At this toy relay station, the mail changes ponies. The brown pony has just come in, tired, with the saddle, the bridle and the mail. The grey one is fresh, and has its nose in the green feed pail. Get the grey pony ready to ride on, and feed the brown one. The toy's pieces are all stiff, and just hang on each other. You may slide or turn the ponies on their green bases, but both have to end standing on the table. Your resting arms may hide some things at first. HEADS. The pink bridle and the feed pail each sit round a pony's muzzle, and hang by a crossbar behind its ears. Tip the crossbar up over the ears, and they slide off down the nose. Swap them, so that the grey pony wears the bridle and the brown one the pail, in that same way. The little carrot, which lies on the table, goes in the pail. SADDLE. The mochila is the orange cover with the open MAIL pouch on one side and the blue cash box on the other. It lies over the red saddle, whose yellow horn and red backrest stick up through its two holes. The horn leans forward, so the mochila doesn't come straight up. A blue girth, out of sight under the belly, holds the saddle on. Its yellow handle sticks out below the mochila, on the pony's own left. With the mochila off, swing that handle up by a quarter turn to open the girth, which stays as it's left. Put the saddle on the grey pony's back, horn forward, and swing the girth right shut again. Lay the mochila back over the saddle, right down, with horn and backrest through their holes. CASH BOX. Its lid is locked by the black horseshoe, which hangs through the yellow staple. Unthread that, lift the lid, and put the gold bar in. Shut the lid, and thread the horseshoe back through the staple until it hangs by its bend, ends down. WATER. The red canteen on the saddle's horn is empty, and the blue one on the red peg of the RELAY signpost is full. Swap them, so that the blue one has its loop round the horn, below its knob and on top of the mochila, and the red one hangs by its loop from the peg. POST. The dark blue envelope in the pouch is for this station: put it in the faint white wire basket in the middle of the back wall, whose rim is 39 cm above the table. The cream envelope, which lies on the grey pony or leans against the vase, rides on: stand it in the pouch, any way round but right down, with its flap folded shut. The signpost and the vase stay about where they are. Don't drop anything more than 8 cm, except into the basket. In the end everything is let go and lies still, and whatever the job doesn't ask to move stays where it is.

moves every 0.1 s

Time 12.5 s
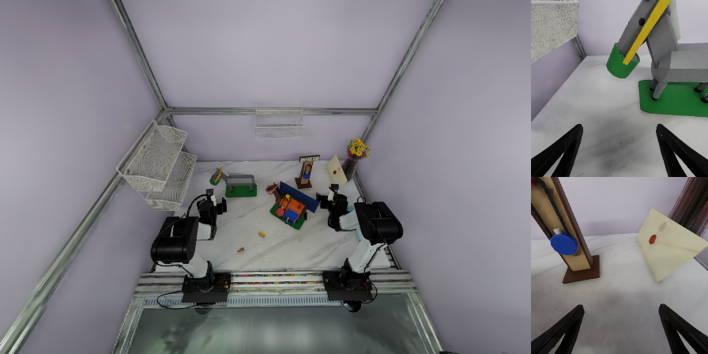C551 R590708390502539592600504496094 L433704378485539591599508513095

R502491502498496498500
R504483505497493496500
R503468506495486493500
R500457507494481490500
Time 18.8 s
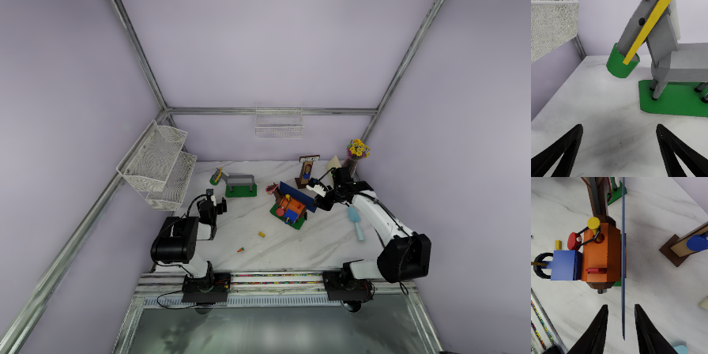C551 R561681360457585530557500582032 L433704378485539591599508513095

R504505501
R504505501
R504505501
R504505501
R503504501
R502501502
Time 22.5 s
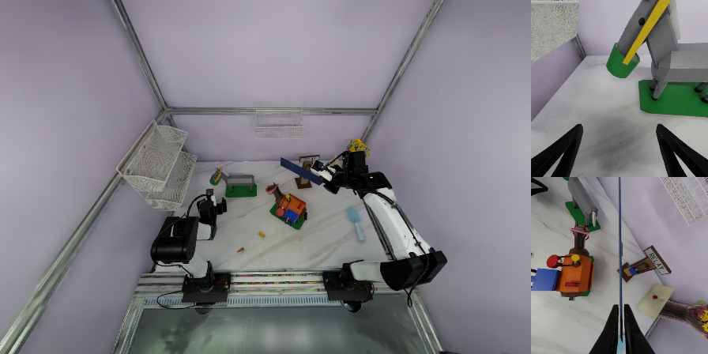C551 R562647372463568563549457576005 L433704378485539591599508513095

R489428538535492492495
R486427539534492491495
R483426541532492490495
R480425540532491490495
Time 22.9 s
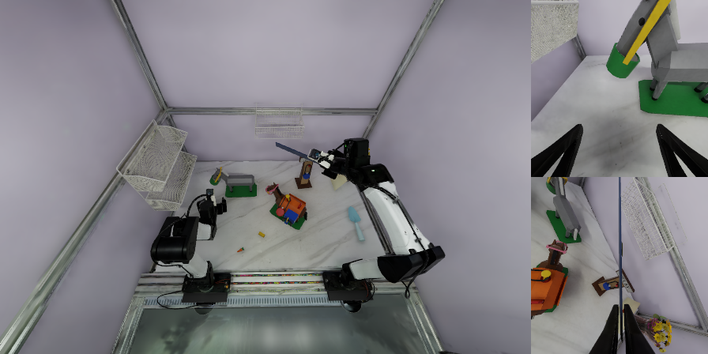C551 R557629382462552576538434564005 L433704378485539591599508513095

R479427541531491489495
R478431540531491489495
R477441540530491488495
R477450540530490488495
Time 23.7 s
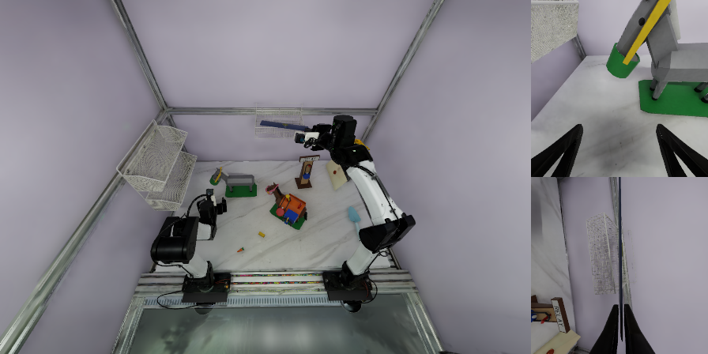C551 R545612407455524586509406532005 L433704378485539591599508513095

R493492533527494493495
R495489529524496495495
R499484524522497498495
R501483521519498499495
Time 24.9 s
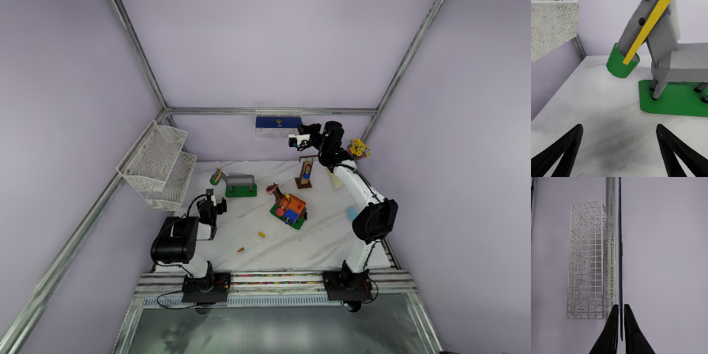C551 R540617421449505586500400506005 L433704378485539591599508513095

R505494507507501500495
R505492506506501500495
R505492505506501500495
R505492505506501500495
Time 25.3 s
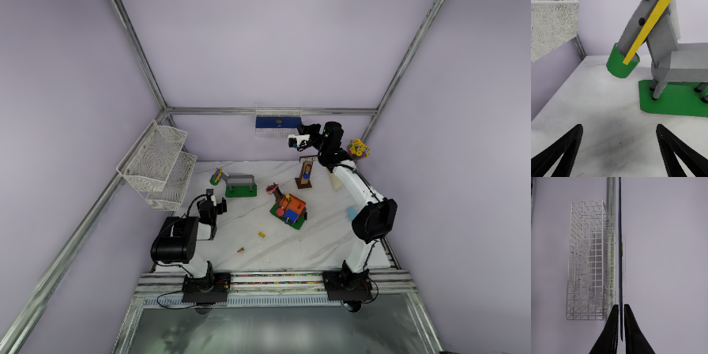C551 R540617422449504586500400505005 L433704378485539591599508513095

R505492505506501500495
R505494504505501500495
R503497503
R501499502
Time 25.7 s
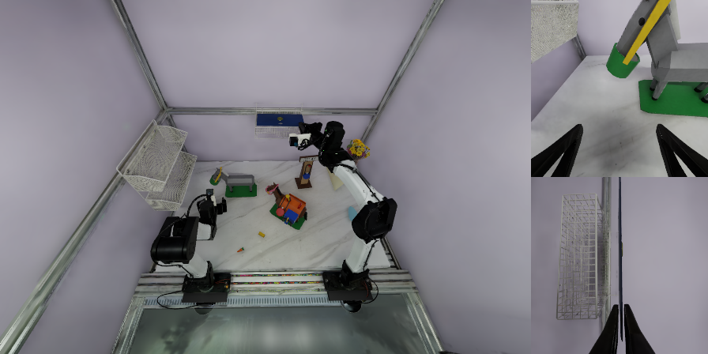C551 R541615423450500586500400500005 L433704378485539591599508513095

hold
hold
hold
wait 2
R500498507
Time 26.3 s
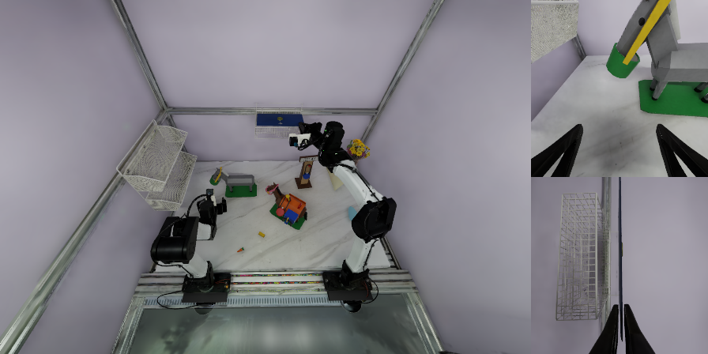C551 R541615423450500586500400500005 L433704378485539591599508513095

R500496514
R501496522
R502498525
R502501524
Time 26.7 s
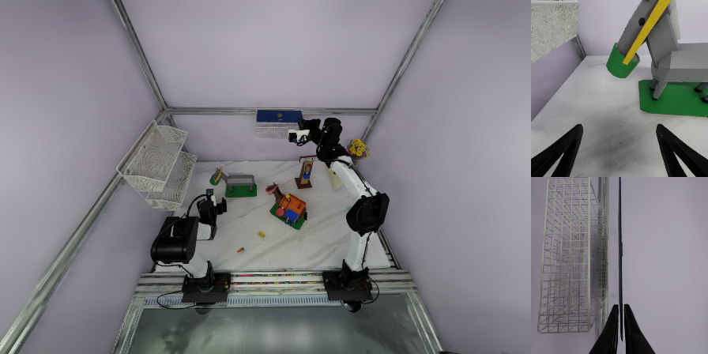C551 R541614430450498586500400498005 L433704378485539591599508513095

R501503522
R500503516
R500503512
R501503509
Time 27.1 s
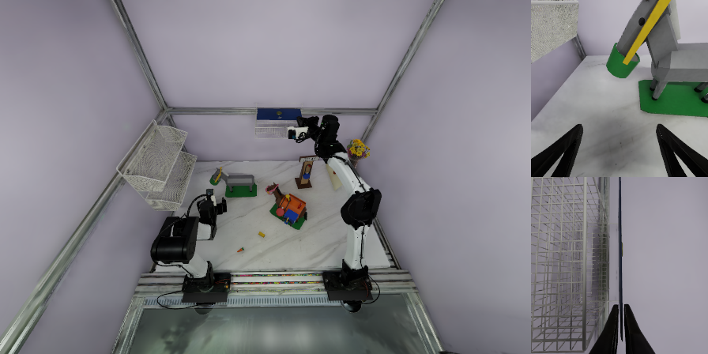C551 R541616437450499586500400499005 L433704378485539591599508513095

R501501508
R501502509
R501502509
R501503506
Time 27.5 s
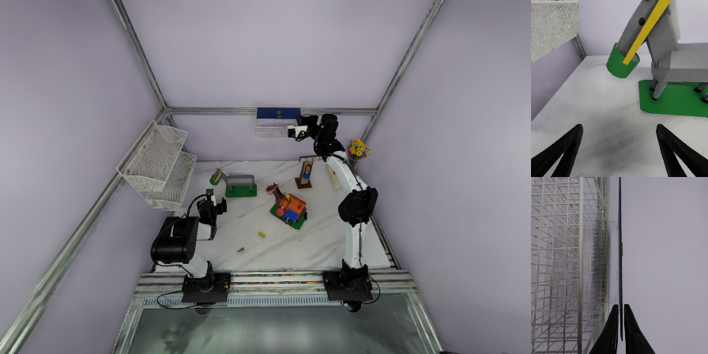C551 R541616440449499586500400498005 L433704378485539591599508513095

R501505504
R501506502
R501504501
R501504501
R501504501
R501504501
R501504501
R501504501
R501504501
R501504501
R500504501
R500503501
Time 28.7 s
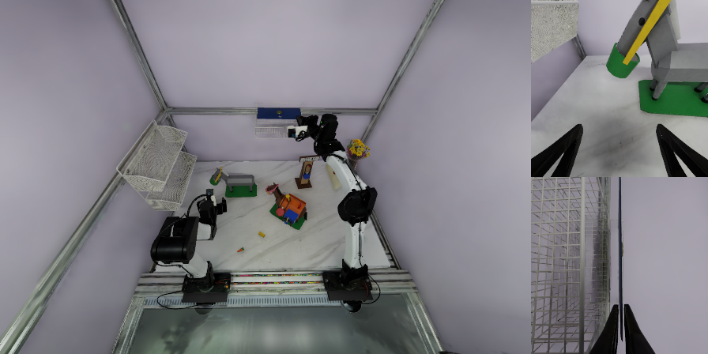C551 R541617440450499586500400499005 L433704378485539591599508513095

R500504501
R500503500
hold
hold
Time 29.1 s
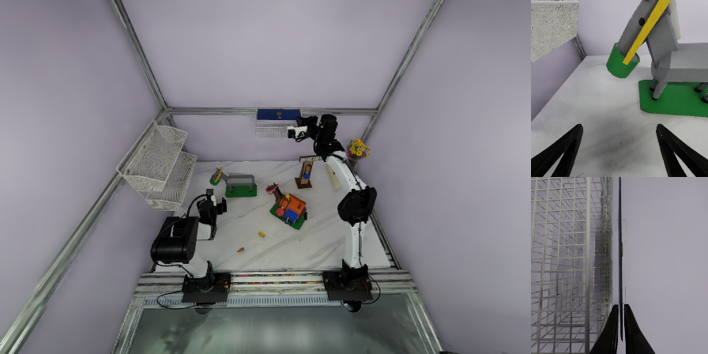C551 R541618440450500586500400500005 L433704378485539591599508513095

R500498499
R500498499
R500498499
R500498499
R500498499
R500498499
R500497499
R500497499
R500497499
R500497499
R500497499
R500497499500500500519
R500497499500500500519
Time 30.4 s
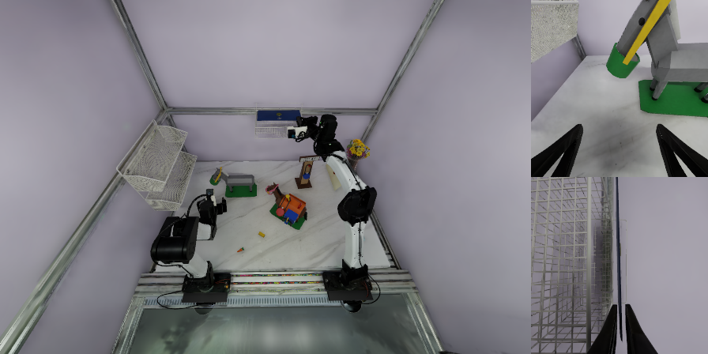C551 R541619440450501586500400501016 L433704378485539591599508513095

R500497499500500500515
R500496499
R500496499
R500496500
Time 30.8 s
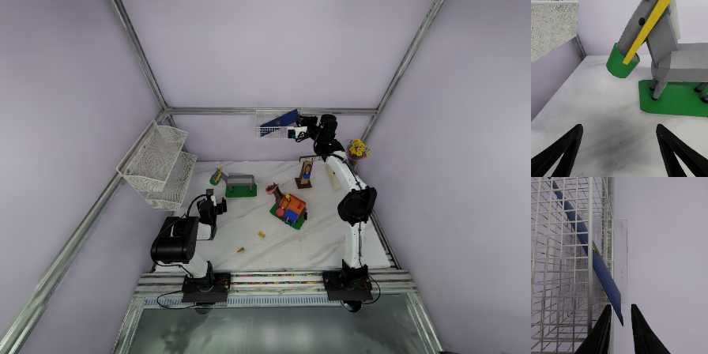C551 R541619440450501586500400502023 L433704378485539591599508513095

R500496500
R500498500
hold
R500503501
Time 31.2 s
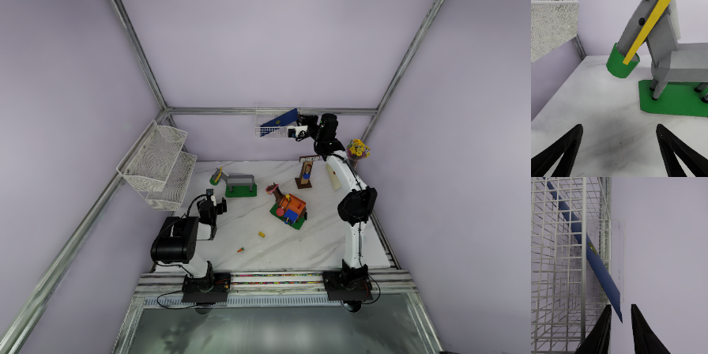C551 R541617440450500586500400500023 L433704378485539591599508513095

R500503501
R500503501
R500503501
R500503501
R500503501
R500503501
R500502501
R499503501
R500502501
R500502501
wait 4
R499501491
R498502483
R498498481
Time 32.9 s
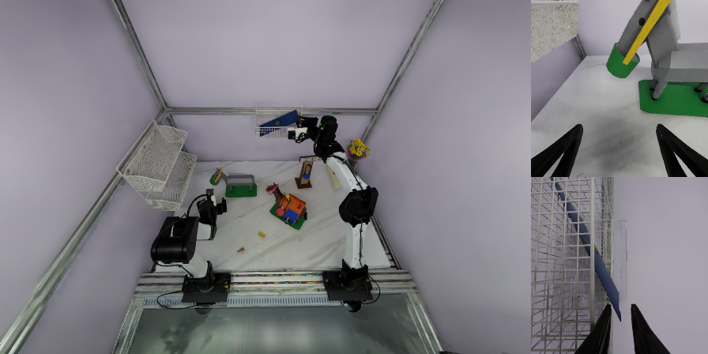C551 R542619439450500586500400500023 L433704378485539591599508513095

R498496478
R498493480
R497492479
R496490480
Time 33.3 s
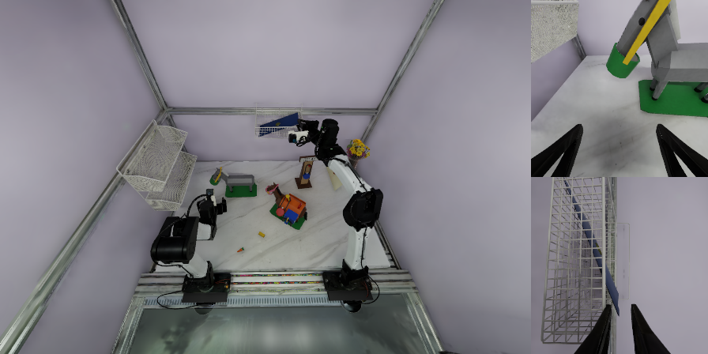C551 R542621435449502586500400502023 L433704378485539591599508513095

R496489481
R496487481
R496486481
R496485481
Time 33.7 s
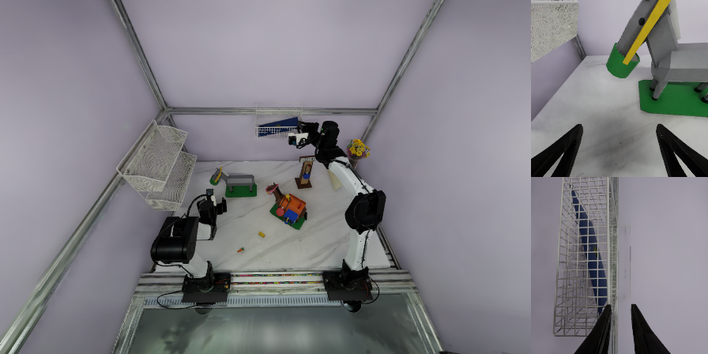C551 R542622432449503586499400503023 L433704378485539591599508513095

R497485484
R498481486503500501500
R498476486504500501500
R498474486505500501500
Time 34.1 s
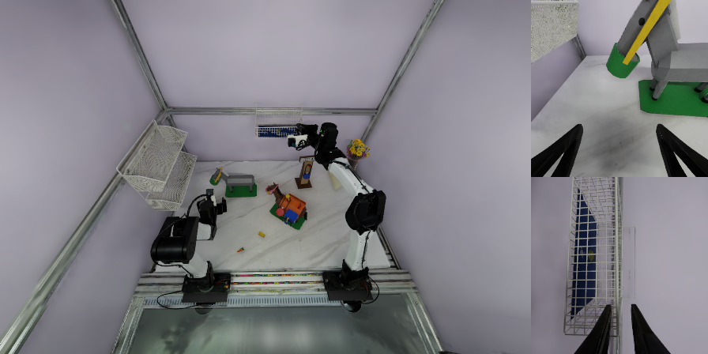C551 R541625432449505586499400505023 L433704378485539591599508513095

R499474486505500501500
R499474486505500501500
R498476488504500501500
R499483492503500501500
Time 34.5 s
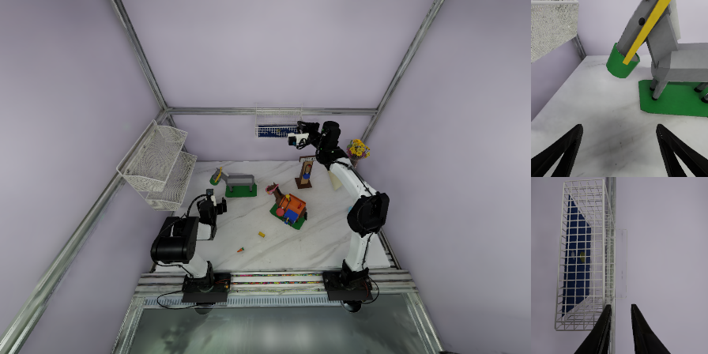C551 R541618428449501586500400501023 L433704378485539591599508513095

R499495498
R500503503
R500505504
R500504503
R500504503
R500504503
R500504503
R500504503
R500504503
R500504503
R500504502
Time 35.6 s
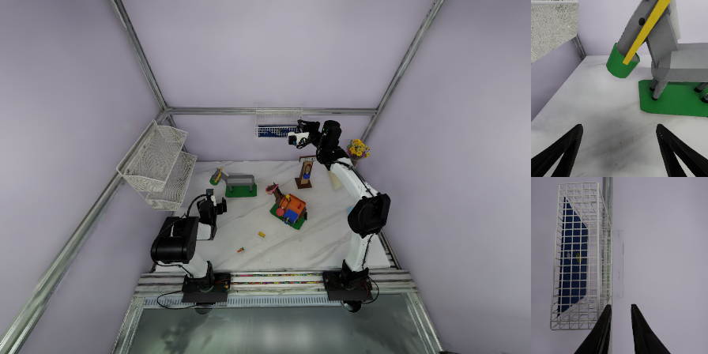C551 R541617428449500586500400500023 L433704378485539591599508513095

R500503502
hold
hold
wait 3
R497508492496503500500
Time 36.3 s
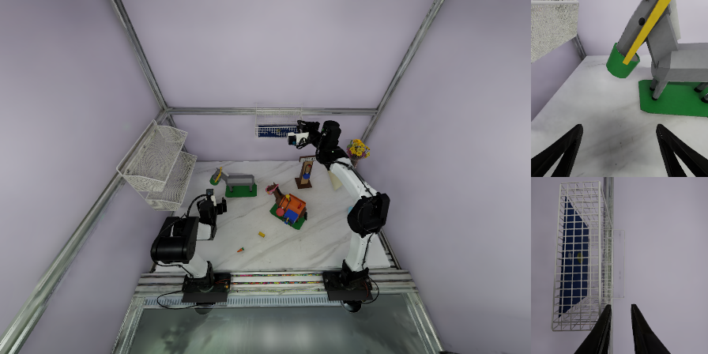C551 R541618428450500586500400500023 L433704378485539591599508513095

R493516484493506501500
R489526473489510501500
R487525463488512501500
R491513460490513501500
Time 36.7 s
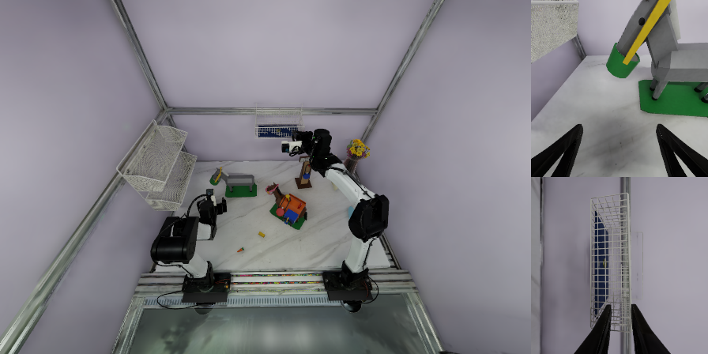C551 R535630422455512589500401513023 L433704378485539591599508513095

R497507460492515501500
R500511461491516501500
R500519462489516501500
R499524462488516501540
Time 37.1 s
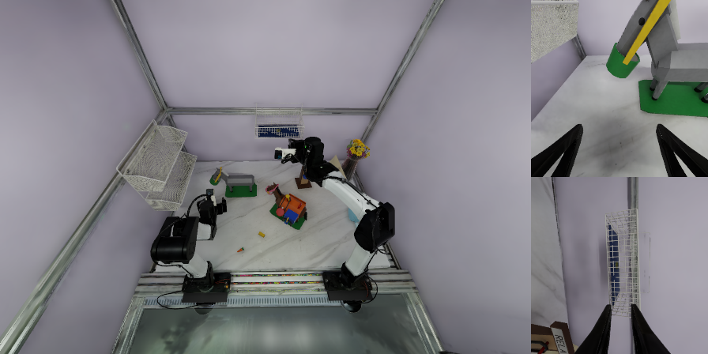C551 R531634411466520592503403522032 L433704378485539591599508513095

R500526461487517500540
R501526460487517500525
R502524459488517500500
R503525458488518501500
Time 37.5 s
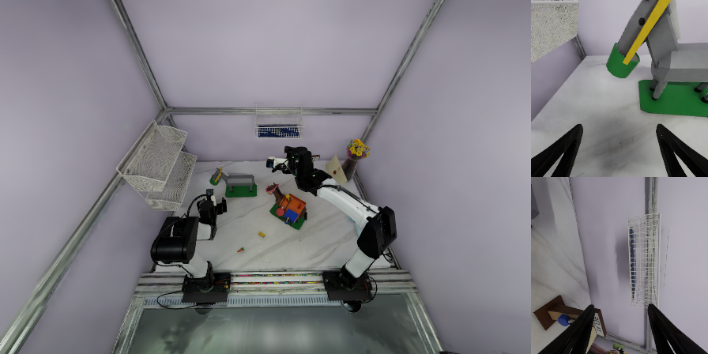C551 R526642400478532592506406534066 L433704378485539591599508513095

R504526459488518500500
R504528459487518500500
R505529459487518500500
R505528461488518500500
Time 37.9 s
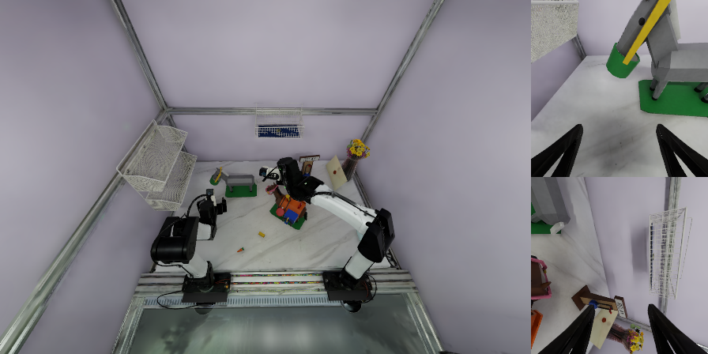C551 R522651388490543590512411544066 L433704378485539591599508513095

R505528462488518500500
R504529463488518499500
R504531465488518499500
R505535463487518498500
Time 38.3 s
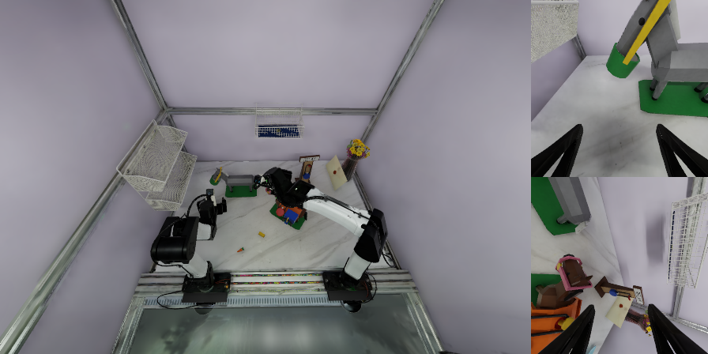C551 R519658378501553585521417552066 L433704378485539591599508513095

R507536462486518497500
R508533464487517497500
R509533464487517497500
R510535464486517497500
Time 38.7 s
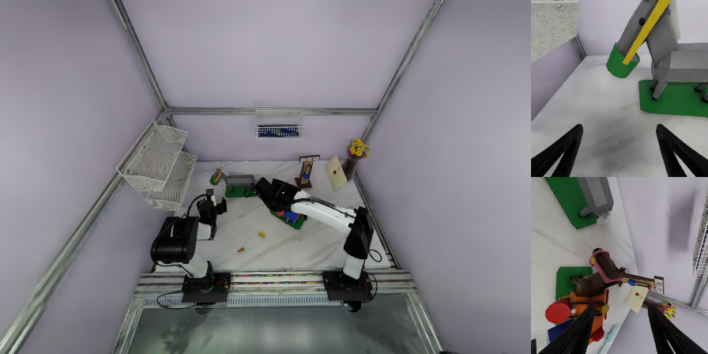C551 R516668368512564576529424559066 L433704378485539591599508513095

R510533466487516496500
R511534467486516496500
R512533468486515496500
R512530470486513497500
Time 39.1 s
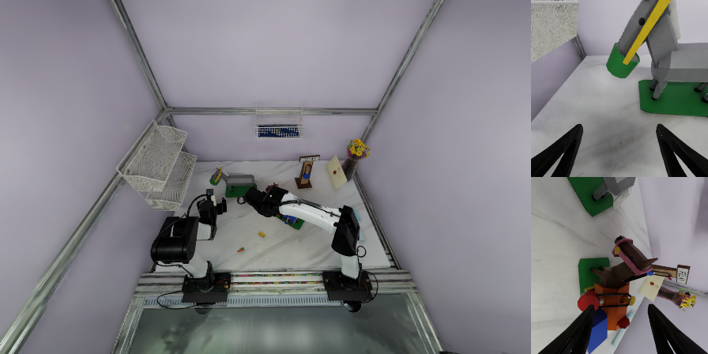C551 R516677361521571567537430562066 L433704378485539591599508513095

R512523475489510496500
R511519479490508496500
R511516482491507496500
R510515483492506496500
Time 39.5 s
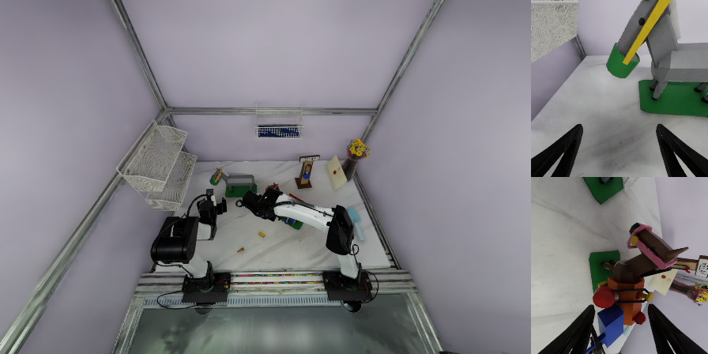C551 R516684357527577558545437563066 L433704378485539591599508513095

R510514484492505496500
R509512485493504496500
R509511486493504495500
R509511487494503495500
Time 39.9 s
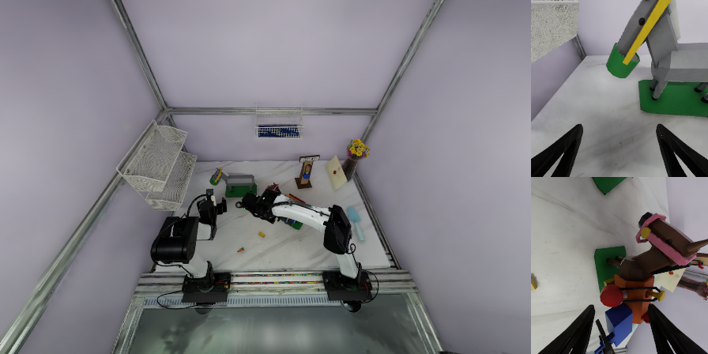C551 R517687355529579554549440563066 L433704378485539591599508513095

R509511487493503495500
R510509487494502495500
R510506489495501494500
R510504490496500494500
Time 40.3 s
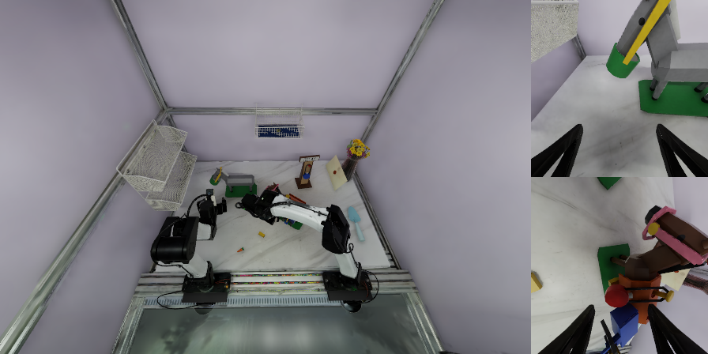C551 R517689354530581551551442563066 L433704378485539591599508513095

R510503491496499494500
R509503491496499494500
R509503491496499494500
R508503493497499494500
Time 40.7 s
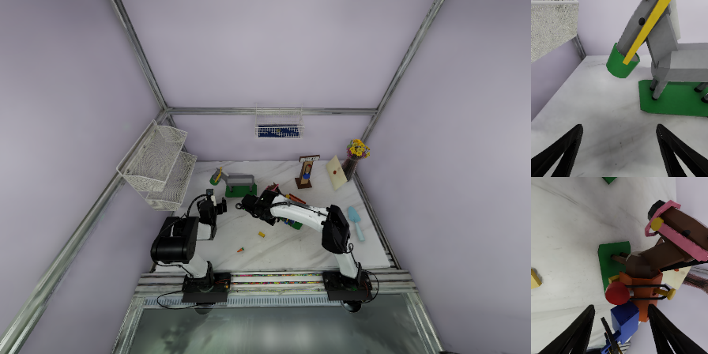C551 R518689352531581550550442564066 L433704378485539591599508513095

R506502495498499495500
R505502497499499497500
R503501499
R502501500
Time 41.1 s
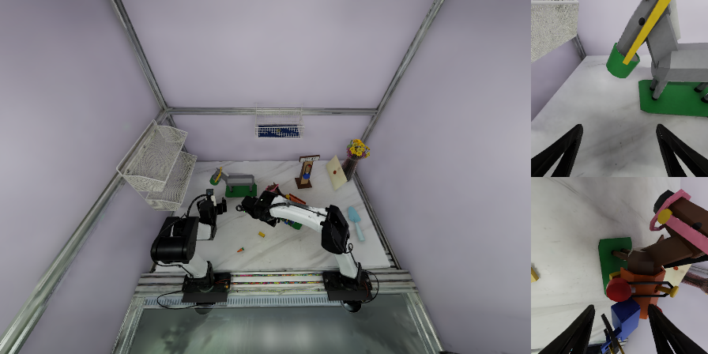C551 R519690351533581548548441565066 L433704378485539591599508513095

hold
hold
hold
R499498501
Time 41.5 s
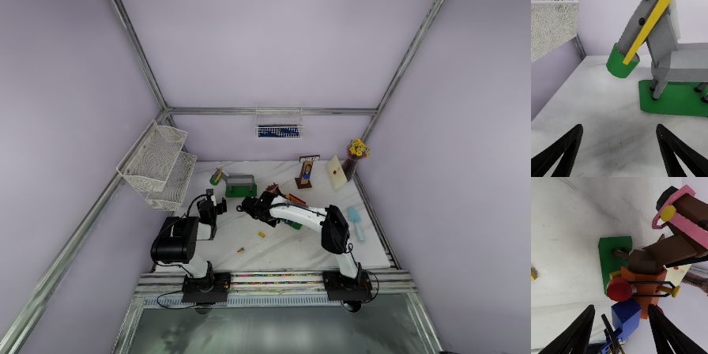C551 R519690351534581548547441566066 L433704378485539591599508513095

R499498501
R499498501
R499498501
R499497501
R499497501
R499497501
R499497501
R500497501
R500497501
R500497501
R500497501
R505502505
R510505510502501501500
R510505510
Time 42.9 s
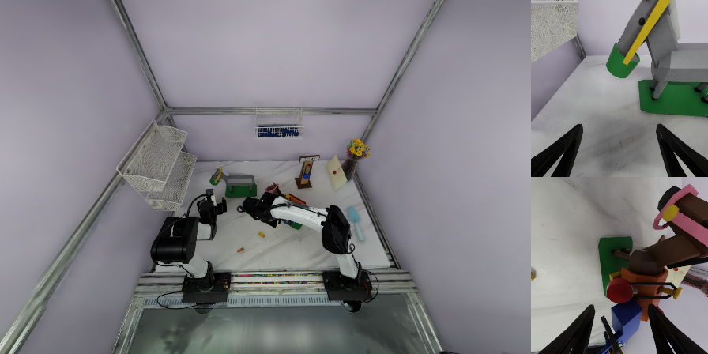C551 R520691351533581549546441566066 L433704378485539591599508513095

R509508512
R507510513
R507512511
R505510510
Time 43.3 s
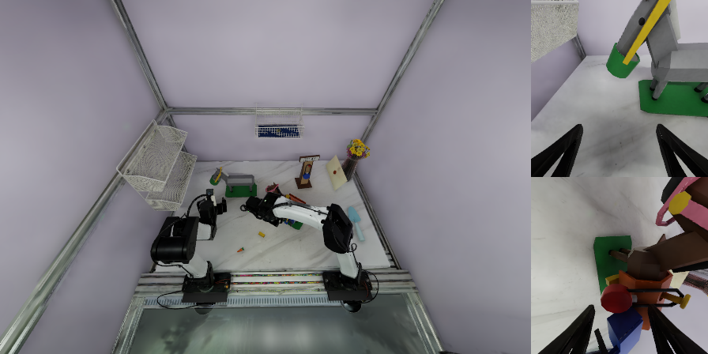C551 R522694354534580549546440565066 L433704378485539591599508513095

R504508509
R504507509
R504506508
R501504505
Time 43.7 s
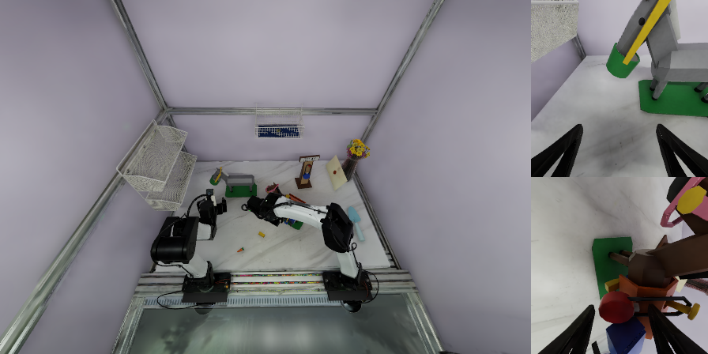C551 R523696355533580550547440565066 L433704378485539591599508513095

R498504502500500500500
R498504500
R500503501
R500503501
R500504501
R500504501
R500503501
R500504501
R500503501
R500503501
R500503501
R500503501
R500503501
R500503501
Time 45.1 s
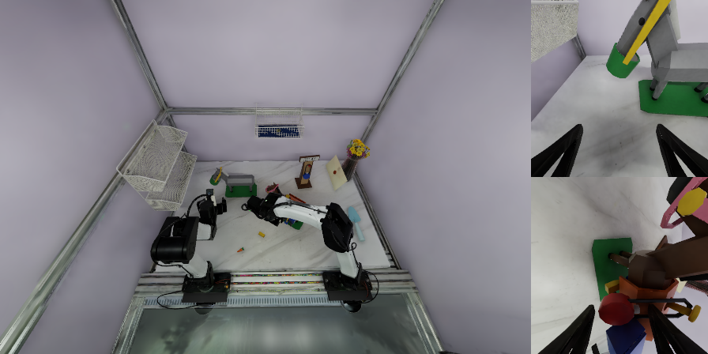C551 R523697356533580550547440565066 L433704378485539591599508513095

R500502501
hold
hold
R499500500500500501460
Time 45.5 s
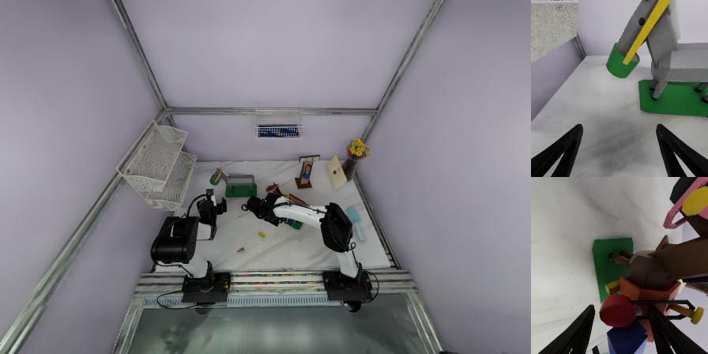C551 R523697356533580550546440565057 L433704378485539591599508513095

R499500500500500501460
R499500500500500500460
R500500500500500500460
R500500500500500500460
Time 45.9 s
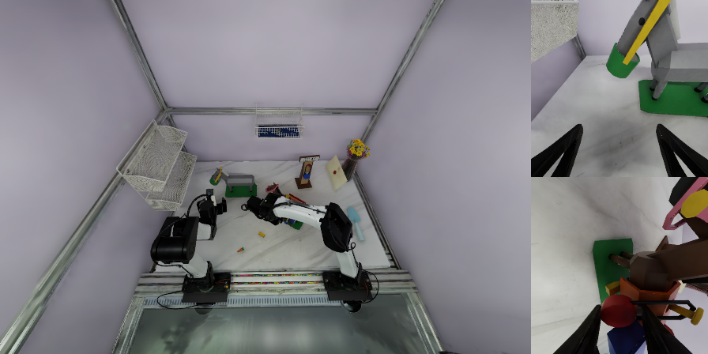C551 R522697356533580550547440565048 L433704378485539591599508513095

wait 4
R499496499497500503490
R497493499494500505490
R496490498489501508490
R497488498486501510490
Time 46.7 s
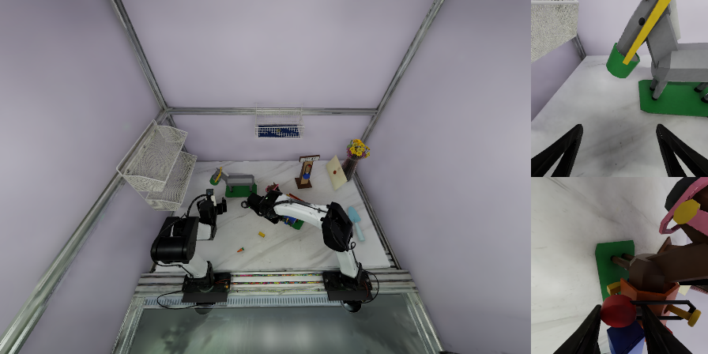C551 R521696357529584546551446567048 L433704378485539591599508513095

R500487497484500510490
R502488496483499510490
R501489496484498508490
R500489497486497507490
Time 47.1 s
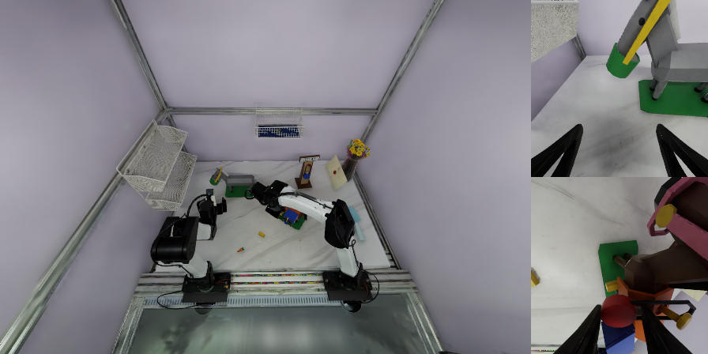C551 R521692358522591534556459572048 L433704378485539591599508513095

R499485495489497505490
R500484494491497503490
R497482489494497501490
R495481485495497500490
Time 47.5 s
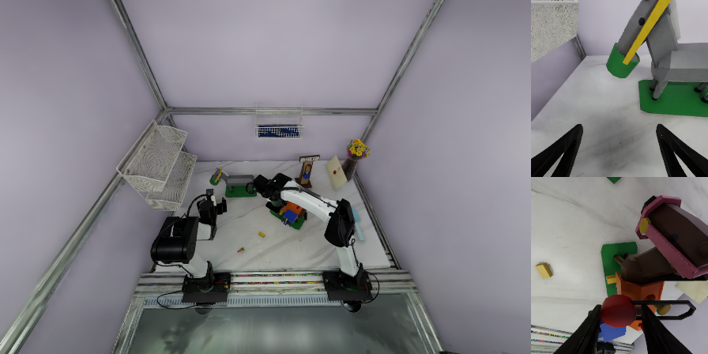C551 R521686359518593531557465574048 L433704378485539591599508513095

R499486487496498500490
R503493490496499499490
R505500491496499498490
R504500492497499499490
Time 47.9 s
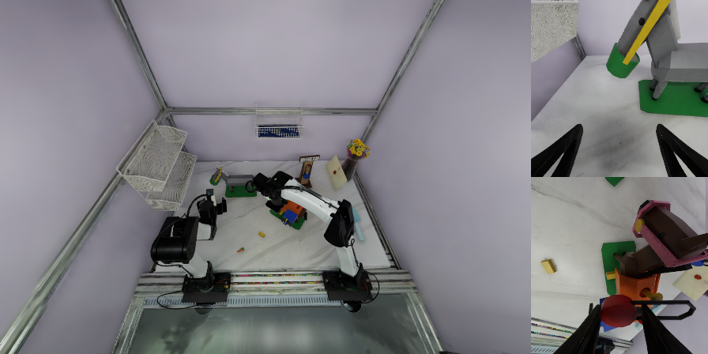C551 R521683358518594530557465574048 L433704378485539591599508513095

R502500493
R502500493
R502500494
R502500493
R502500494
R501500494
R501498496
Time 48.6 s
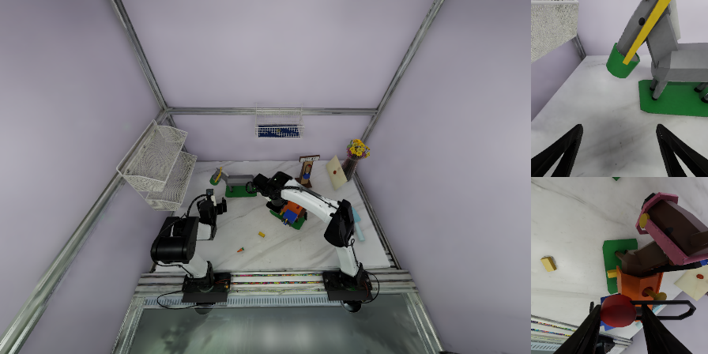C551 R521684357519594528556466575048 L433704378485539591599508513095

R500497497
R500496498
R499495499
R500496500
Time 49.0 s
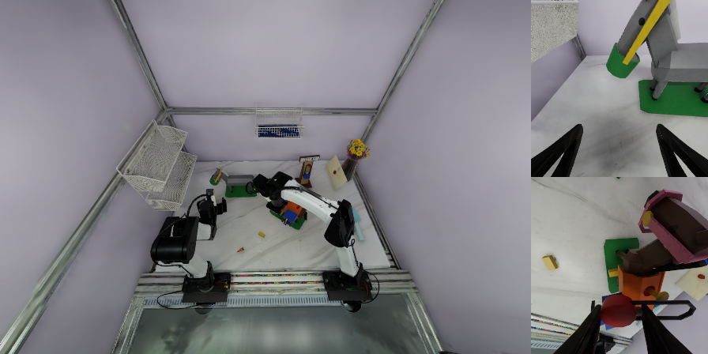C551 R521684356519594528556466576048 L433704378485539591599508513095

R500497500
R500498501
hold
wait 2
R511491501
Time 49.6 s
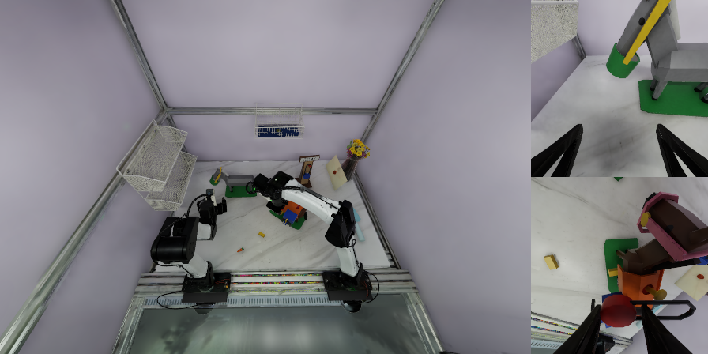C551 R521683356518594528556466576048 L433704378485539591599508513095

R521482502501498501490
R536470506501497503490
R547462511501496504490
R548466517500496505490
